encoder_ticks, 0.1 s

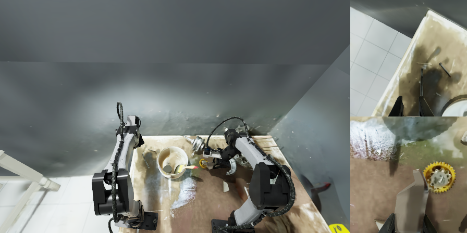R joints 3 99 73 -70 -23 -83, 276 -152 104, -13 38 -92, 98 -6 -17, 32. L joints 10 86 71 -56 -9 -24, 320 314 153, 28 21 -94, 59 -81 -1, 21. Camera -79 66 854, 68 4 -73, 9 -100 3
2080,3178,2873,1246,1792,1105,32,2164,3029,2851,1409,1946,1772,21

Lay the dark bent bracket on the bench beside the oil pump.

2053,3210,2793,1280,1805,968,0,2164,3029,2851,1409,1946,1772,21
